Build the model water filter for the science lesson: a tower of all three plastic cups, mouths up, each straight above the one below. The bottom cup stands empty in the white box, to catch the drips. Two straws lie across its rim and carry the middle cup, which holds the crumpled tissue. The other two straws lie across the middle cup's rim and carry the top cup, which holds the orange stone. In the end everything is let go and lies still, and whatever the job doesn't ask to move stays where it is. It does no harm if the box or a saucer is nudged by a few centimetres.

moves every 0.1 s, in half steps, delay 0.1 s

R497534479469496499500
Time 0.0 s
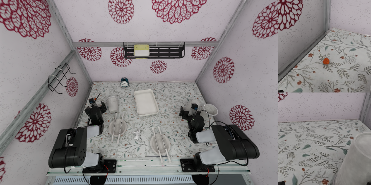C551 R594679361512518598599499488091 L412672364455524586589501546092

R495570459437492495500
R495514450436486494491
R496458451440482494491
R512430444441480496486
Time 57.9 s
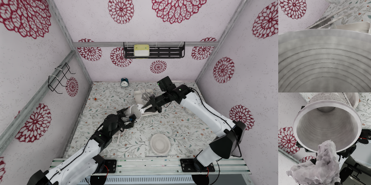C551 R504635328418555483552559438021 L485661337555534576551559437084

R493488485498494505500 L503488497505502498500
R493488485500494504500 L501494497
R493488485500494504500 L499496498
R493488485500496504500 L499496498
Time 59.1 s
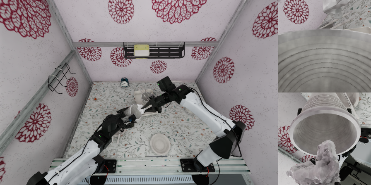C551 R503635327418554482552559438021 L486658337557530577551560438084

R497492493
R498494496
R501494497
R501494497
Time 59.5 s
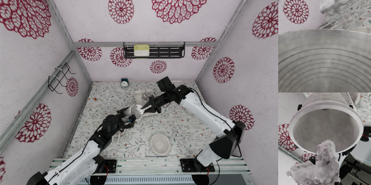C551 R502635327417553481552560439021 L486658336557530576551560438084

R487498506507502506500
R472502515513506510500
R456534513510504507500
R446554515506504504500
R448556517505504502500
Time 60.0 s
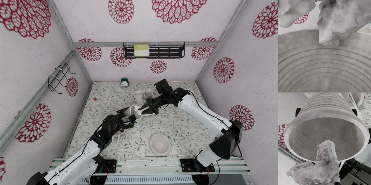C551 R498639326416551481551561440021 L486658336557530576551560438084

R453556521504504498500
R464546523503506497500
R476532520504506498500
R488520516504506498500
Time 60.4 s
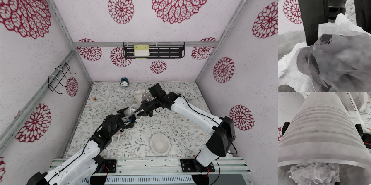C551 R492646327416551480552561440021 L486658336557530576551560438084

R494514516504506498500
R495510513503504497517
R497512512503504497517
R499512512501504497511
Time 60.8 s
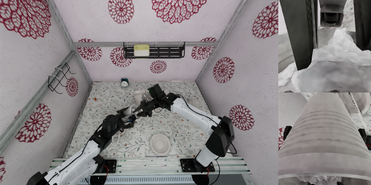C551 R491647327416551481551562440031 L486658336557530576551560438084

R498510510
R498510510
R500512509
R528496503500498496500
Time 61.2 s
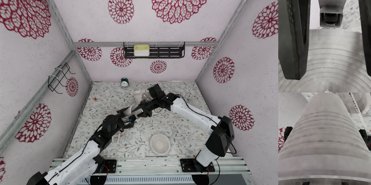C551 R491647328416550481550562440037 L486658336557530576551560438084

R555482495499494494500
R580452523522494499520
R599418559545500508520
R591428567580498513511
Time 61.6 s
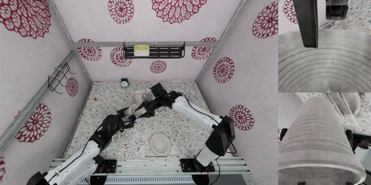C551 R497646330417553481552562441051 L486658336557530576551560438084

R575454556603496509500
R563482542615494503500 L514476518502498484500
R554496548620496499500 L527452536503496468500
R556490561625500497500 L540440570499492454500
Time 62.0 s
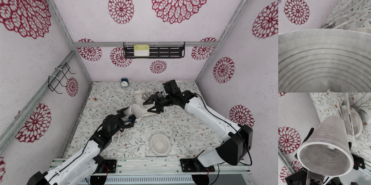C551 R508640336414552499549581467056 L486658337557530577552560439084

R561476567631504494500 L547428595497488444500
R563466564631506490500 L564412618497486435500
R566456560632508487500 L575406629498486431500
R573454555631514483500 L579410633495484430500
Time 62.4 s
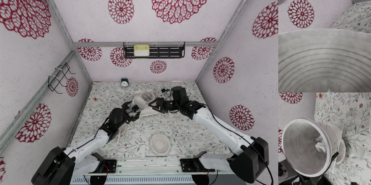C551 R518644340416547527552583518056 L495654351559522578566543438084

R577454551629518480500 L576414632495484430500
R581454540625522475500 L570416622497486434500
R585448534621526472500 L565420611498488437500
R586450525612528472500 L556440591501490447500
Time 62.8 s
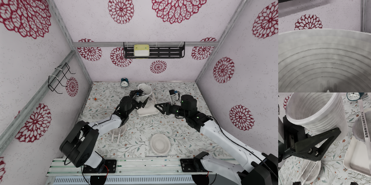C551 R529644343421533552561558555056 L508645372558508581579518442084

R584452517604530473500 L549460577500492456500
R573462511588528476500 L533508549498494470500
R564470506575526477500 L520544530494496483500
R553478507559522480500 L508548514494496492500
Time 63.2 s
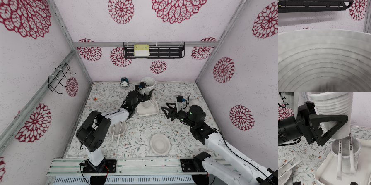C551 R538644342429518568570526566056 L515641382557497582582504443084

R546484506547518483500 L505538506496498495500
R534486507535514489500 L502522504
R525490506523510492500 L502516505
R518484507518510496500 L502518505
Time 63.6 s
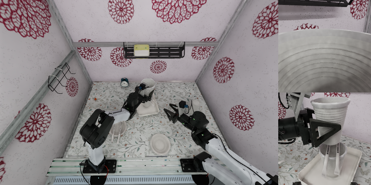C551 R543646341433510574575505566056 L516645383557496582582501443084

R517480508514510498500 L502522505
R517480508513510499500 L502524505
R517480508511510500500 L502524505
R515482509510508502500 L502526505494498501500
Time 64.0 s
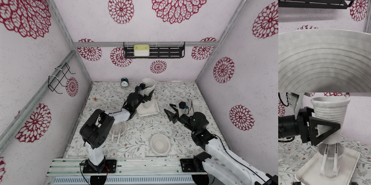C551 R544646341434509574575502566056 L516644383557495582582501443084

R515482509510508502500 L502526505494498501500
R515484509509508500500 L502526505494498501500
R515486509507508501500 L502526505495498502500
R514486507507508501500 L502526505495496502500
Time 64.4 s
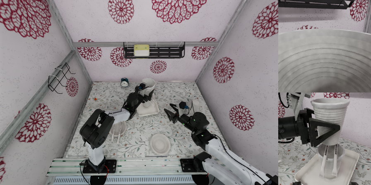C551 R544646341434508575575502566056 L516644383557495582582500443084

R514486507507508501500 L502522505
R514486507507508501500 L502518504
R514486507507508501500 L502516504
R514486507507508501500 L500518504
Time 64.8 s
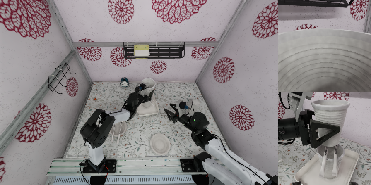C551 R544646341434508575575502566056 L516645383557496582582500443084

R514488507507508501500 L502518504
R510490507504506500500 L500516504
R506494504 L500518504
R503496503 L500516504
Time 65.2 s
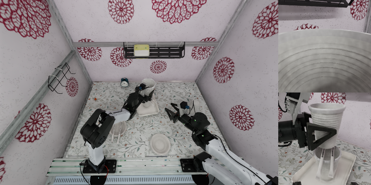C551 R545644342436506576577501564056 L516645383557496582582500443084

R503496503 L500516504
R503496503 L500516504
R503496503 L500518504
R503496503 L502518504
R501496502 L502516504
R501496502 L502512504
L502512504
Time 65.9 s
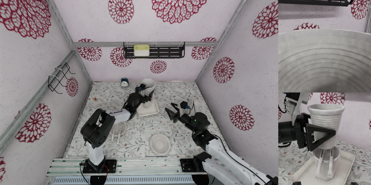C551 R546644342436506577577500564056 L516646383556496583583500444084

L502512504
L502522505497500499500
L504534509499500498500
L504538509
L503536507
L502516504
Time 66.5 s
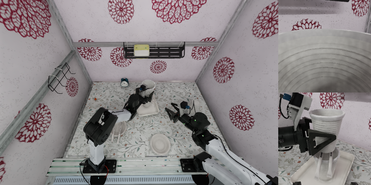C551 R546644342437506577577500564056 L517651384556497583583500444084

L501500502
L500494500
L498498501
hold
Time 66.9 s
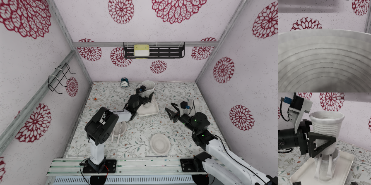C551 R546644342437506577577500563056 L517652384556497583583500444084

hold
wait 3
L499504503501498502500
L498508505502498504500
L498510505
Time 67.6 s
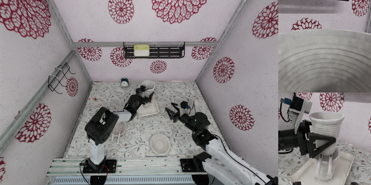C551 R546644342437506577577500563056 L517651384556496583583500444084

L500512504
L501512502
L501508502
L499508503502498504514
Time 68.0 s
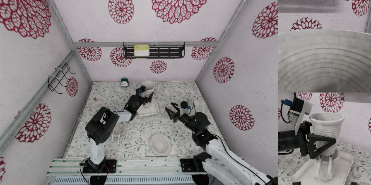C551 R546644342437506577577500563056 L517652384556496583583500444084

L499506503502498504507
L499508503500498504505
L497510503
L497512503
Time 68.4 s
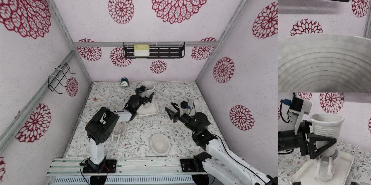C551 R546644342437506577577500563056 L517651384556495583583500444091

L499512503
L486502484500498504500
L471492465502498504500
R495508509494514501500 L432512432489492505500
R488514518489530500500 L399508411481486506500
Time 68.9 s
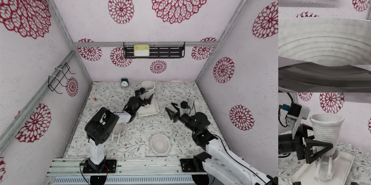C551 R546644343437506578578500563056 L514656381556500583583500444091

R447534508481532497500 L361504413470474507495
R416554498474534496500 L334512432458462510495
R387578487466534489495 L316520446449452509492
R378590482465538485495 L312536446442450513492
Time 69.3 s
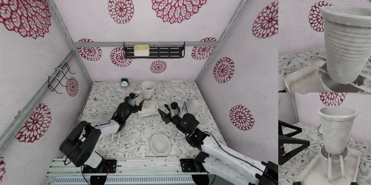C551 R535647341441512580581501559056 L497656367549509587587496451086

R378592482465540481493 L317540444439452512492
R384592480467542480500 L322540439437456511492
R390590479469544479494 L323544437436456509492
R393590476470544476500 L327538435436456509492
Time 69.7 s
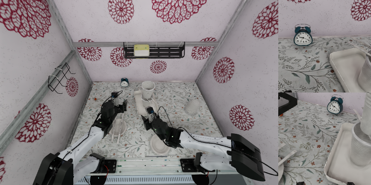C551 R505661335453535581586501550048 L463653360521530593598490481073

R395590475471542474495 L332528437442458506492
R396592472472540471500 L338522436444462507492
R407588473474536470495 L354524438446466507492
R416588474475534469500 L370524444450470505492
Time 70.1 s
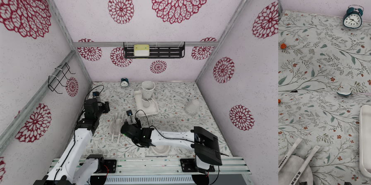C551 R478670331467550580593500538042 L433654354493552585599492513061

R435582477477530473500 L396522452455476502492
R443576480478526475500 L409522457461480500492
R456566485483520481500 L430514466470484500493
R458556490487516486500 L441506471478486501500
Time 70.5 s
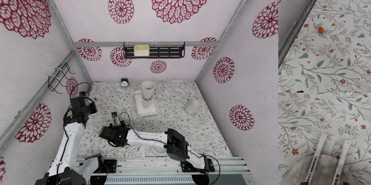C551 R458677329477559577596501528040 L413656349478567571595497532050

R480552494491512489500 L463500481485492500500
R490548498493508490500 L475498487489496500500
R510550493494506487500 L490494491494500501500
R513544494494504487500 L497492493
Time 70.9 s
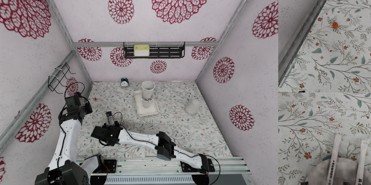C551 R451678329480561577597503523040 L406657347474571565593499538047

R515544493497504488500 L499490494
R513542494497502488500 L499490494
R513542494497502488500 L499490494
R511542495497502488500 L499490494
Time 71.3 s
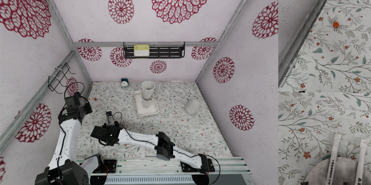C551 R451678329480561576597503523040 L406658347474571565593499538047

R511542495497502488500 L499490494
R511542495498502490500 L500492496
R511542495498502490500 L503496497
R511544495498502490500 L503498497
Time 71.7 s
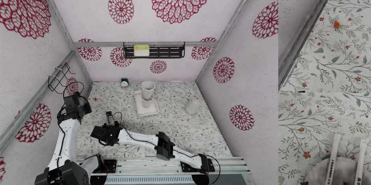C551 R451678329481562576597503523040 L405657346474572565593500538047

R510540493498502490500
R510540493498502490500
R508540494498502490500
R508540494498502490500 L502496499
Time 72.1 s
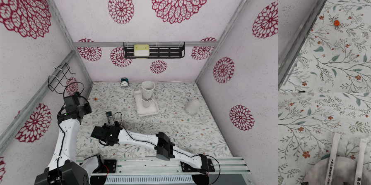C551 R451679329481562576597502523040 L406657346474572564593500537047

R509540496498502490500 L500496500
R508540494498502490500
R510540493498502490500
R510540493498502490500
R510540493498502490500
R510540493498502490500
R510540493498502490500
R511540495498502490500
R509536496498502490500
R507526497499502494500
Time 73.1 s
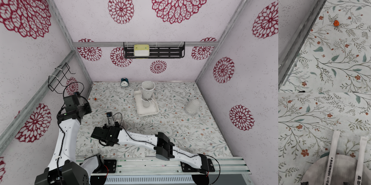C551 R452681329482563576598501522040 L406657346475572564593500537047

R504510498
hold
hold
hold
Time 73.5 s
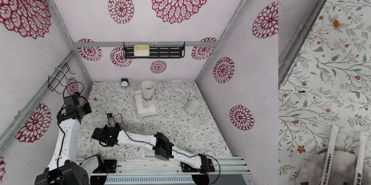C551 R452684328484563576598499522040 L406657346475572564593500537047

R497518497503502503500
R490536493504502505500
R496556502505502502500
R499556513506502499500
R500546520504502500500
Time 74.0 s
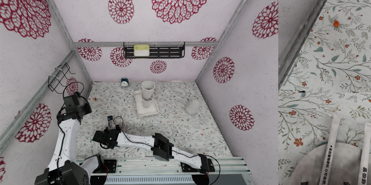C551 R453691327485564575598497522040 L406656346475572564593500537047

R496532519503502503500
R496516515
R498510514
R499506513503500501495
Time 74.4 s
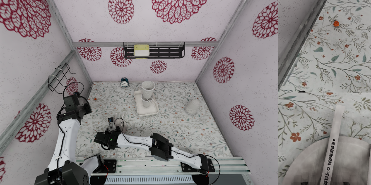C551 R452696327485564575598497522040 L406656346475572564593500537047

R501506513502500499495
R503506512502500499492
R503504512502500499492
R504502514502500499492
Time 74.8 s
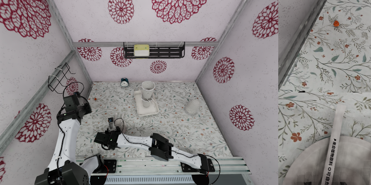C551 R452697327484564576598498522031 L406656346475572564593500537047

R501500513502500499492
R501498513502500499492
R501498513502500499492
R501498513502500499492
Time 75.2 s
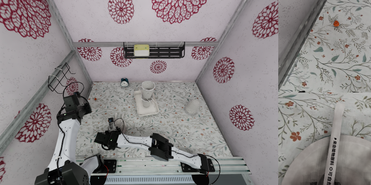C551 R452697327484564576598498522021 L406656346475572564593500537047

R501498513502500499492
R503498512502500499493
R502498510502502499495
R501498508500502500495
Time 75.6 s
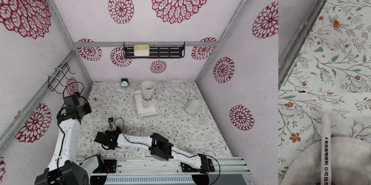C551 R452697328484563576598498522010 L406656346475572564593500537047

R502498504500500500495
R502498504500500500495
R502498504500500500506
R509476500500500496500
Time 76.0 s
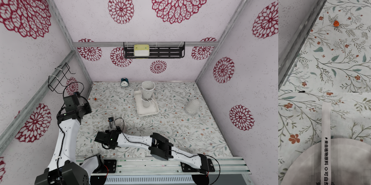C551 R452697328484563576598498522009 L406656346475572564593500537047

R519452498499498494500
R522408501499494498500
R524362505500490504500
R548328529500484509500
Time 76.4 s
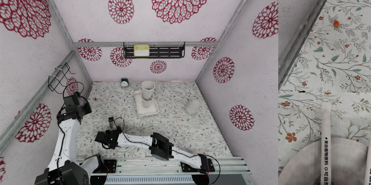C551 R454695328486564575597494523009 L406656346475572564593500537047

R565312552499482513500
R586324571500478511500
R586340580500476511500
R584362574500472509500
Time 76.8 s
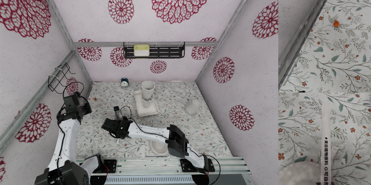C551 R467672338481564574596495528009 L406656346475572564593500537047

R578370566499470507500
R577366560499468507500
R579358559499466507500
R583360557499464507500
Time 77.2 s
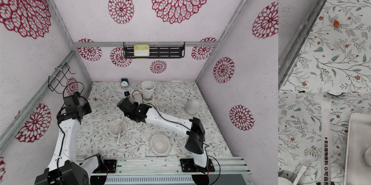C551 R483654352475565572593497536009 L406656346475572564593500537047

R586364556498464505500
R584370561501462506500
R582376562501462508500
R584386566507464510500
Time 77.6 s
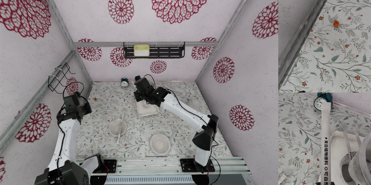C551 R497640366469565569590498543009 L406656346475572564593500537047

R581392569512468512500
R565440563510474509500
R548484558507478506500
R514532531499480503500
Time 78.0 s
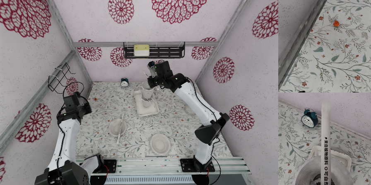C551 R518625383462560570587498549009 L406656346475572564593500537047

R490554513496482502500
R478552499494486501500
R476532495497490503500
R474498496503492507500
